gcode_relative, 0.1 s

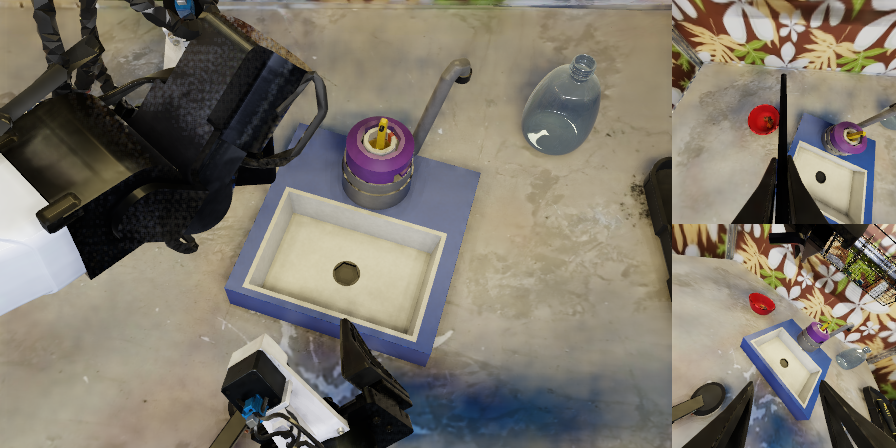R 172 13 159, 93 19 -33, 34 -81 49, 65. L 353 102 241, 76 7 -65, 8 -100 -1, 10. Camera 4 0 696, 48 0 -88, 0 -100 0

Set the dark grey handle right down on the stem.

T1 G91 G1 X-0.8 Y4.6 Z-3.9 A1.4 B2.5 C-2.7 S66.5
T2 G91 G1 X0.0 Y0.0 Z0.0 A0.0 B0.0 C0.0 S0.0
